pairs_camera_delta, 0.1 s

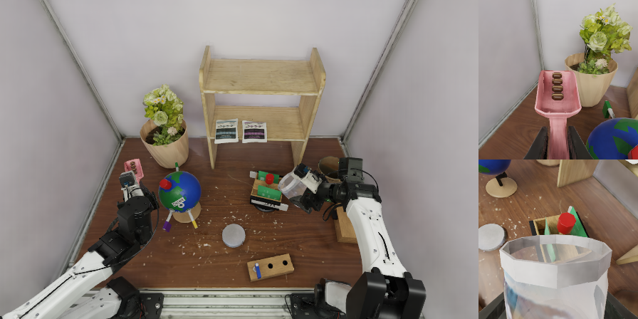R 199 104 800, -59 5 80, 55 -71 45, 77. L -321 84 751, -36 -59 72, 93 -26 25, 22. Camera 883, 0 -64 -77

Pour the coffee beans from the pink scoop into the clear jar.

R: position x=-43 y=+30 z=-6 rotation rx=-3.6 ry=-11.6 rz=-1.6 grip=-14 | L: position x=+25 y=+9 z=-29 rotation rx=-1.1 ry=+2.6 rz=+3.8 grip=-6
